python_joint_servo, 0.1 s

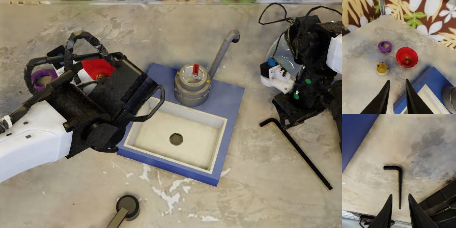R joints 7 109 81 -66 2 -23, 333 -264 58, -8 -4 -100, 50 -87 0, 31. L joints -43 92 65 -40 -47 -69, 343 160 147, 69 36 -63, 54 -83 12, 31. Camera 4 0 696, 48 0 -88, 0 -100 0
right.servo_j([0.117, 1.906, 1.415, -1.148, 0.027, -0.394])
right.gripper.move(0.031)
left.servo_j([-0.747, 1.606, 1.138, -0.695, -0.827, -1.211])
left.gripper.move(0.031)

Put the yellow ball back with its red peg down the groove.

right.servo_j([0.119, 1.900, 1.411, -1.144, 0.029, -0.394])
right.gripper.move(0.032)
left.servo_j([-0.704, 1.585, 1.097, -0.779, -0.801, -1.225])
left.gripper.move(0.032)
